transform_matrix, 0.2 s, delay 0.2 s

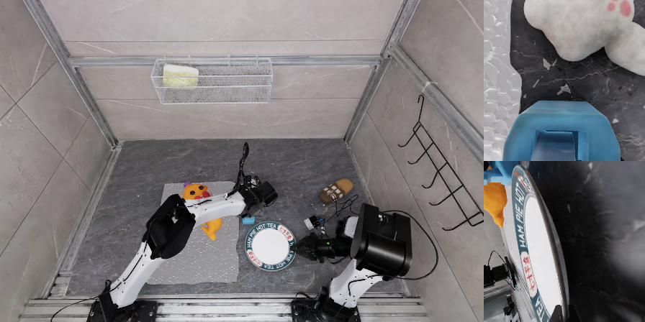R 194 -237 28, 16 85 -51, -10 -50 -86, 4. L 361 -78 21, 49 5 -87, 9 -100 -1, 54. Camera -125 -56 881, 65 0 -76, 0 -100 0
right matrix: 0.983 -0.099 0.156 0.194 -0.184 -0.501 0.846 -0.237 -0.006 -0.860 -0.510 0.028; gripper: 0.004
left matrix: 0.870 0.088 0.485 0.361 0.072 -0.996 0.052 -0.078 0.488 -0.010 -0.873 0.021; gripper: 0.054

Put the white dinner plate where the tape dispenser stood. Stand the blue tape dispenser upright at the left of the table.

right matrix: 0.984 -0.097 0.148 0.193 -0.177 -0.520 0.835 -0.238 -0.004 -0.848 -0.529 0.026; gripper: 0.000
left matrix: 0.870 0.088 0.485 0.357 0.072 -0.996 0.051 -0.071 0.488 -0.009 -0.873 0.058; gripper: 0.014
